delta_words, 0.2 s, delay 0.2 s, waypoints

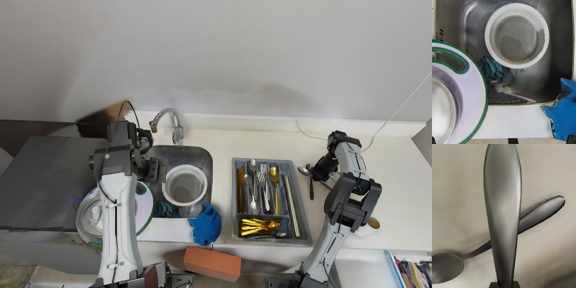R 458 802 464, -3 100 2, -68 0 -73, 10. L -193 584 350, 2 90 43, 100 -1 -3, 92. Camera 877, 2 78 63, 100 -3 0

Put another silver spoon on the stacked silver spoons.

R left 17 up 47 away 6 tipaway 2 ccw 22 tipright 2 close 10 L right 0 tipaway 0
